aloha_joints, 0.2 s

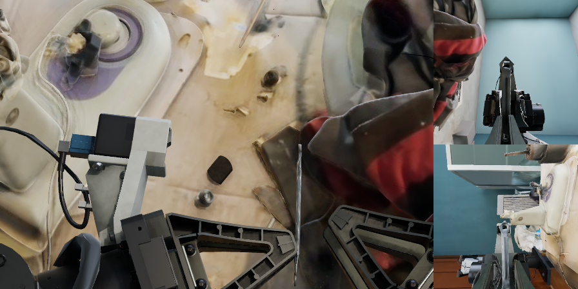R joints 22 83 22 59 -52 90, 263 -60 195, 27 96 -2, -1 -1 -100, 24. L joints -59 85 24 60 -10 -90, 236 -24 194, 65 -76 -2, 1 -2 100, 9. Camera 62 -56 808, 34 14 -93, 39 -92 0
[-1.023, 1.484, 0.421, 1.040, -0.166, -1.571, 0.10, 0.383, 1.451, 0.391, 1.037, -0.910, 1.565, 0.26]

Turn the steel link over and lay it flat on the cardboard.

[-1.022, 1.482, 0.423, 1.023, -0.163, -1.569, 0.05, 0.383, 1.451, 0.391, 1.037, -0.910, 1.565, 0.26]
